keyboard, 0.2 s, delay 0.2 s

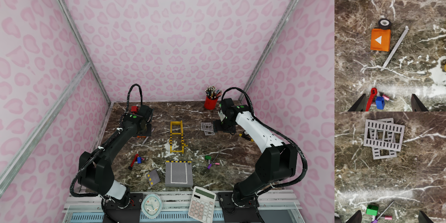R 311 714 457, 0 98 21, 100 0 -4, 73. L -154 709 446, -7 93 36, 100 6 4, 56. Camera 876, -1 76 65, 100 2 0

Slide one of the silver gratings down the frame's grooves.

R> a8 f18 w21 k1 e1 x1 L> a2 f17 w22 i2 q1 j2 x1
